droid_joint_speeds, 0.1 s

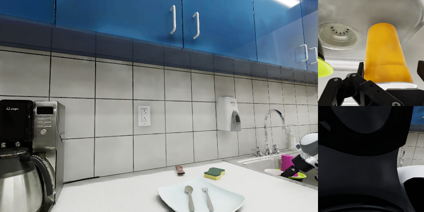R joints -94 83 59 -91 -39 157 -60, 604 -452 88, 66 20 -72, -27 96 2, 84. Camera 14 457 417, 93 -35 8, -35 -94 -2

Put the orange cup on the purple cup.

[0.13, 0.00, -0.08, 0.09, 0.16, 0.05, -0.10, 0.04]
